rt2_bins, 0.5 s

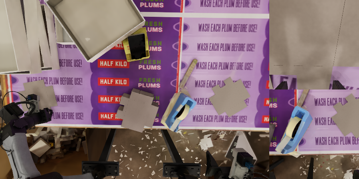R 273 -269 306, 48 1 -88, 1 -100 -1, 92. L 325 511 17, -1 0 -100, 22 -98 0, 56. Camera 576 43 846, -14 0 -99, 2 -100 -1

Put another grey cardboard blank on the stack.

0 128 128 128 128 128 128 0 127 127 123 126 131 126 99
